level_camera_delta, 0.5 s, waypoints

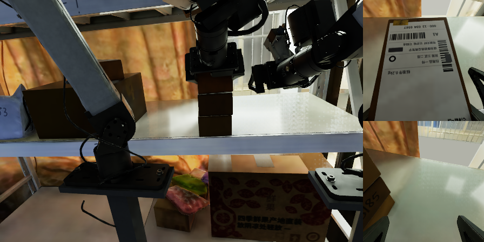R 225 125 571, -19 42 89, 98 1 21, 92. L 76 92 530, 12 65 75, 99 -3 -13, 82. Camera 236, -3 35 94, 100 9 0

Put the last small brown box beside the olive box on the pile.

R500500500500500500501 L498504502501500503510
